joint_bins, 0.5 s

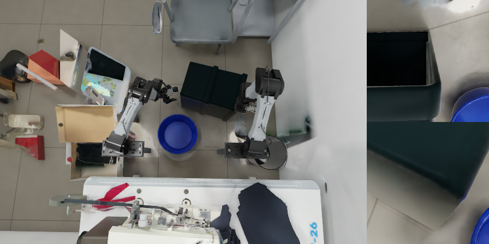R joints 163 192 105 27 39 49, -397 -77 366, -18 71 -68, 97 23 -1, 73. L joints 174 153 57 6 5 100, -281 357 471, 2 9 -100, 96 -28 -1, 0. Camera 18 -6 1705, -16 0 -99, -2 100 0

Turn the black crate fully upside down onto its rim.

128 128 128 128 128 128 206 128 128 129 126 128 128 1
